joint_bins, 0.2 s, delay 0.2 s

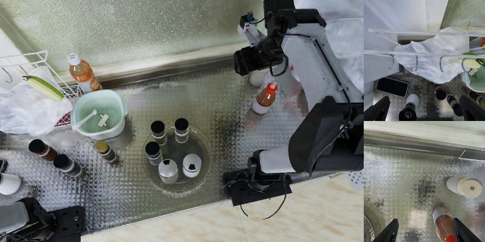R joints -10 77 70 -62 -7 -18, 297 -343 177, 36 6 -93, 15 -99 0, 72. L joints 14 78 97 -83 6 12, 280 361 299, 46 1 -89, 0 -100 -1, 95. Camera -107 -55 742, 43 -9 -90, -21 -98 0

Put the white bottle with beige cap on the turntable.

120 141 125 141 128 129 199 128 128 128 128 128 128 255
